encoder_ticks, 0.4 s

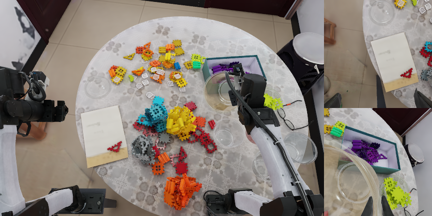R joints 4 77 67 -25 19 -22, 409 -333 271, 80 -26 -54, 4 -88 48, 9. L joints 11 77 98 -85 7 10, 272 346 314, 45 -2 -89, -1 -100 2, 92. Camera -17 -10 927, 44 -2 -90, 1 -100 2
2098,2929,2815,1762,2260,1796,9,2179,2926,3159,1082,2126,2166,92

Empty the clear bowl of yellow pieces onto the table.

1984,3014,2880,1671,2131,1970,0,2179,2926,3159,1082,2126,2166,92
